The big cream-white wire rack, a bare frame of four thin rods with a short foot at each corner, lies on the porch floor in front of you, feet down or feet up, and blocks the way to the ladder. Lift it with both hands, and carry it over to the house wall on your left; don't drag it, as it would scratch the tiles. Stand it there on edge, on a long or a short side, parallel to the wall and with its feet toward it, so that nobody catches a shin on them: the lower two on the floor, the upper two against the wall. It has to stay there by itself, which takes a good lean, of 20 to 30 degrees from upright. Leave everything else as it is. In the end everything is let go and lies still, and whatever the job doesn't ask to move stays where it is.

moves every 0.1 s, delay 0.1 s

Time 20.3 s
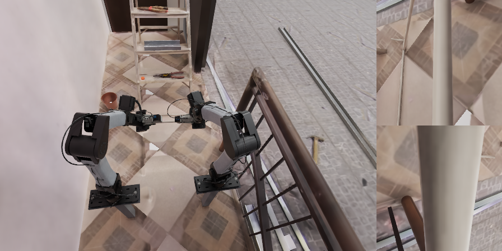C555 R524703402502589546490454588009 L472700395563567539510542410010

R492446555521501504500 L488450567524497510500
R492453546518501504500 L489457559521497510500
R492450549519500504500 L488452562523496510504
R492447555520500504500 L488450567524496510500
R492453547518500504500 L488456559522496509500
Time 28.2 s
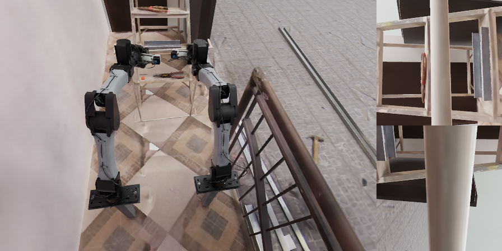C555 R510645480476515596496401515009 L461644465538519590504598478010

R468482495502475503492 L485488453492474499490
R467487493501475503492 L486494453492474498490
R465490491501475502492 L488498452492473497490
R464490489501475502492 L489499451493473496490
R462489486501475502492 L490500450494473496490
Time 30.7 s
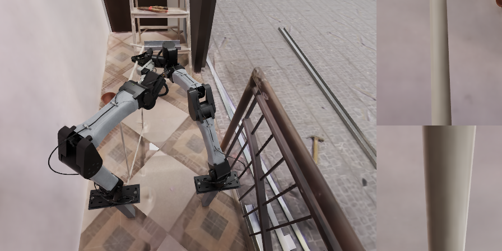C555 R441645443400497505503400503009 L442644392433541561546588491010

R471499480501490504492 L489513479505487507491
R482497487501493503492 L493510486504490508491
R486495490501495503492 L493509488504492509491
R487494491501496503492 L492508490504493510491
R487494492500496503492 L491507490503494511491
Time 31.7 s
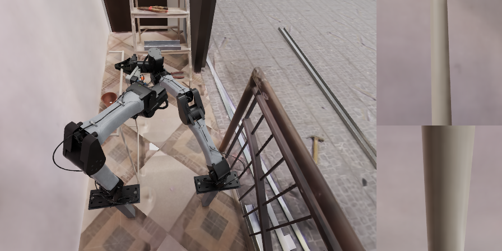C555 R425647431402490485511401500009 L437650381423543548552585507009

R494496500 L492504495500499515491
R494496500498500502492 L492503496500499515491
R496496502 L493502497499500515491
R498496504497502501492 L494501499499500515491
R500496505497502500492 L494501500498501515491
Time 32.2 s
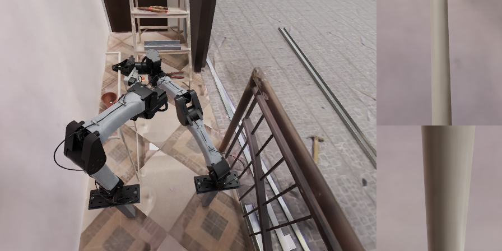C555 R423647429403488481512401499009 L437651379422543546552585510009

R500496505497502500492 L494500500498501515491
R500496506497502500492 L494500500498502515491
R501496506497503500492 L494499501498502515491
R501494505496503500492 L495496502498503514491
R502494506496503499492 L496494503497504513491
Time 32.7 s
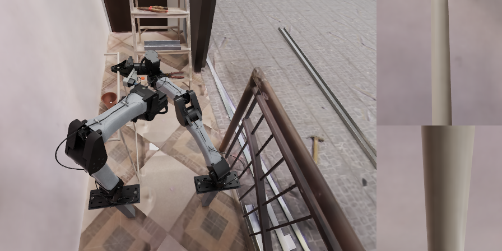C555 R422648428403488480513401497009 L436653378420540544550586512009

R502494505495503499492 L497493503497504511491
R502494505495502500492 L498493503497503509491
R502493504496502500492 L498494502498503507491
R502493503496501500492 L499496501499502504491
R502494502 L500498501
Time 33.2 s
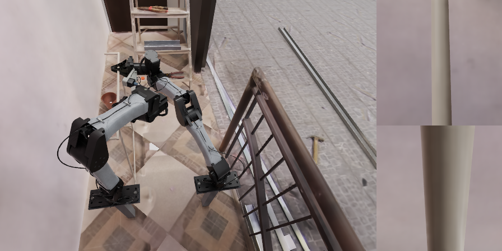C555 R422648429402488482512401499009 L435652379417533545542590509010

R502494501
R502495501
R502495500
R502495500 L501502499
R502495500 L501502499
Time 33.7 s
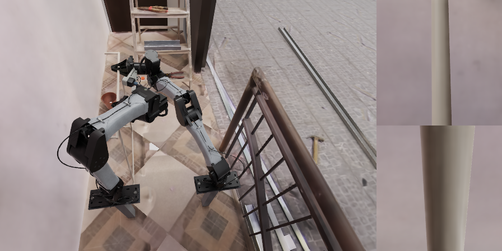C555 R422647429402488482512401499009 L435651379417531546539592508010

R502495500 L501502499
R502495500 L500502499
R501495500 L500502499
R501495500 L501502499
R501496500 L501502499
R501497500 L501502499
R501498500 L500503499
R501498499 L501503499
L501503499
L501503499
L501503499
L501503499
L501503499
L501503499
R502503500499500498492 L501504500
R502506501500501497492 L501505501500501498491
R504509502500501496492 L502507501500501497491
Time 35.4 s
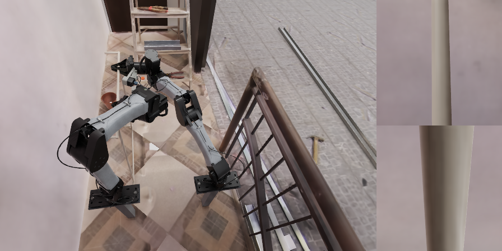C555 R422647429402489482512401499009 L435651379417532547540591508010

R505508502501502496492 L501508501500502497491
R504512501501502497492 L500512499500502498491
R503515500501503497492 L499516498499502499491
R502517499501503498492 L497518497
R501517499501502499492 L497518497
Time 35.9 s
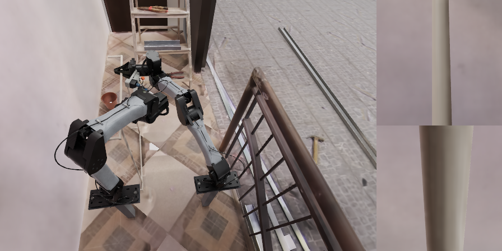C555 R424654430402494483506400500009 L437656381421537548546588508010

R500514498 L496515497
R500511498 L495512497499500503491
R499511498 L496512497
R499510498 L496510497
R499513498 L496511496498499502491
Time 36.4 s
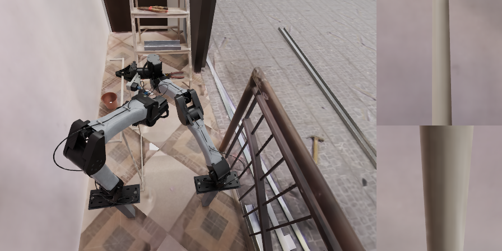C555 R424657431402493483507400500009 L437660381421537549547588508010

R499516498500501498492 L496513496497499502491
R498519498499501497492 L497516495496499502491
R498521499498501497492 L497517495495499502491
R498521499499501497492 L497517495495499502491
R498521498499501497492 L497517495495499502491
R498521498499501497492 L497517495495499502491
R498521499499501497492 L496517495495499502491
R498521498499501497492 L496517495495499502491
R498521498499501497492 L497517495495499502491
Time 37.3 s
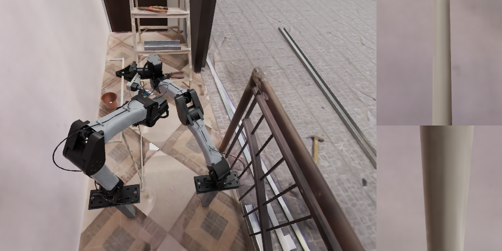C555 R424657431402493484507400500009 L437660381421536550546588509010

R498521499499501497492 L497517495495499502491
R497520499 L497517496495498501491
R496519499 L497516496494498501491
R496518499 L497516496494498501491
R496518499 L497516497494499501491
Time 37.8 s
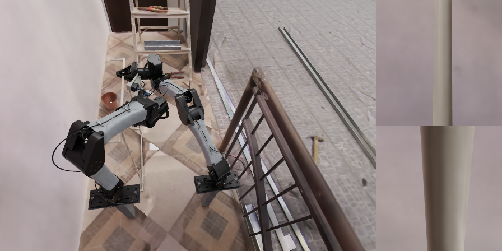C555 R425657430401494485506400499009 L437660380421536550546588509010

R496518499 L498516497494499501491
R496517499 L497516496494499501491
R497517500 L497516497494499501491
R498517501 L497516497494499501491
R498517501 L497516496494499501491
R498516501 L497516496494499501491
R498516501 L497516497494498501491
R499516502 L497516497494498501491
R499516502 L497516497494499501491
R499516502 L498516497494499501491
R499516501 L497516497494499501491
R499515501 L497516497494498501491
R499515501 L497516497494498501491
R499515502 L498516497494499501491
R499516502 L498516497494499501491
R499515502 L497516497494498501491
R499508501500499500492 L497508498495499501491
R499500500502499500492 L497500498497499501491
R499500500502500500540 L497500499497499501514
R499500501502500500540 L498501499497499501511
R500496500504499502540 L498500500498499501508
R500486497507498504533 L498496502
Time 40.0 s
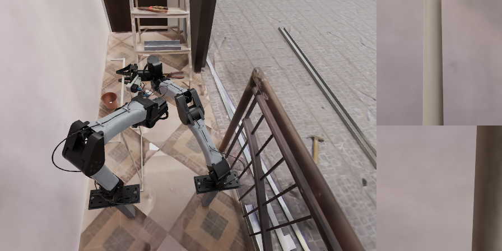C555 R425662432401497488502400505052 L437662379422539549547588507020

R500483496508497504524 L497495503501499503500
R500483495509497504508 L497495503501499503500
R501484495508497504500 L498495503502500503500
R501485495508497504500 L499494503502500502500
R500487496506497503500 L500494503
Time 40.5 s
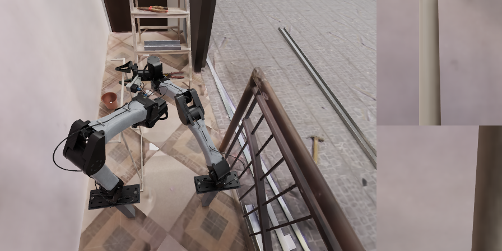C555 R425661432401496488504400503080 L436662379421539548547588506020

R500490497504498502500 L500494503
R500494498503498501500 L500495502
L499496501
L499497501
L500498500
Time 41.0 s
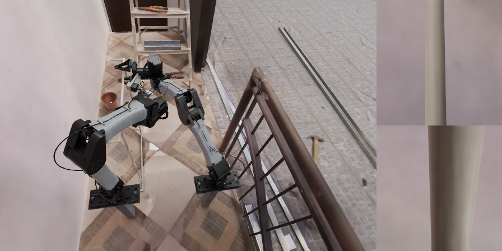C555 R425658431401494485506400498080 L436661380420537548545589507020

R500502501
R500502501
hold
hold
hold
